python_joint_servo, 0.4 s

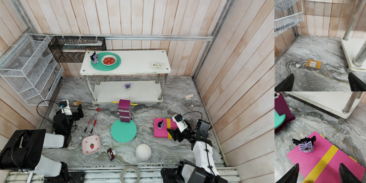R joints -27 56 20 -18 -48 -48, 246 -287 100, 67 50 -54, 61 -80 2, 71. L joints 1 88 15 61 -6 -4, 375 327 126, 97 11 -21, 13 -99 5, 93. Camera -118 -57 882, 63 -2 -78, -2 -100 1
right.servo_j([-0.468, 0.976, 0.345, -0.317, -0.839, -0.845])
right.gripper.move(0.071)
left.servo_j([0.022, 1.533, 0.260, 1.066, -0.099, -0.075])
left.gripper.move(0.093)

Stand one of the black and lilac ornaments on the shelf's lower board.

right.servo_j([-0.379, 1.104, 0.390, -0.330, -0.847, -0.949])
right.gripper.move(0.070)
